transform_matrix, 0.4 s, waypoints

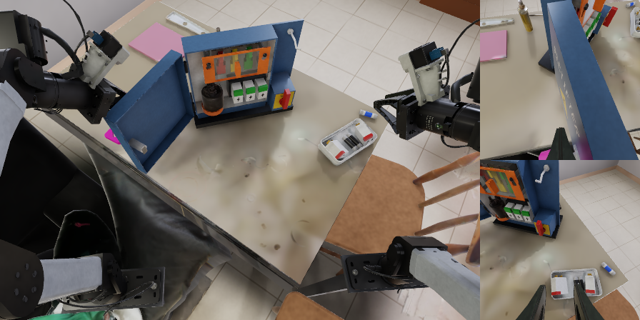R 284 -264 253, 74 36 -57, 43 -90 0, 30. L 336 254 235, 47 -52 -71, -74 -67 0, 0. Camera -60 53 693, 46 -5 -88, -6 -100 2
right matrix: 0.509 0.435 0.743 0.284 0.247 -0.901 0.358 -0.264 0.825 0.001 -0.566 0.253; gripper: 0.030
left matrix: 0.479 -0.740 0.472 0.336 -0.523 -0.673 -0.523 0.254 0.705 0.003 -0.709 0.235; gripper: 0.000

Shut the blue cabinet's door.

right matrix: 0.508 0.435 0.743 0.284 0.247 -0.901 0.358 -0.264 0.825 0.002 -0.565 0.253
left matrix: 0.499 -0.712 0.494 0.314 -0.497 -0.702 -0.510 0.230 0.710 0.009 -0.704 0.235
